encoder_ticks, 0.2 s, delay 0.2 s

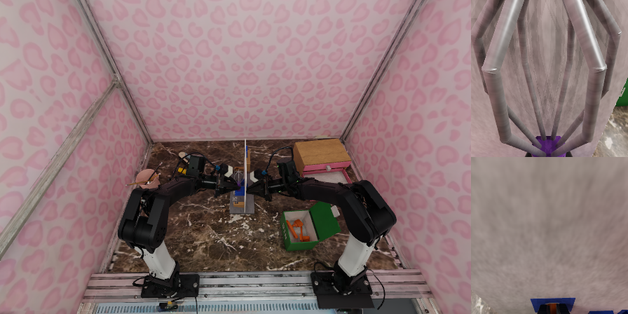R joints 27 104 56 8 -54 -33, 316 9 132, 4 93 -37, 100 -5 -2, 7. L joints -14 100 57 -5 73 46, 318 58 171, -3 -98 -22, -100 3 1, 17. Camera -114 59 873, 64 1 -77, -1 -100 -2
2358,3226,2691,2141,1432,1672,7,1887,3187,2693,1996,2873,2570,17

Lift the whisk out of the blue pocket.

2343,3221,2687,2119,1431,1658,0,1893,3189,2694,1991,2867,2570,4
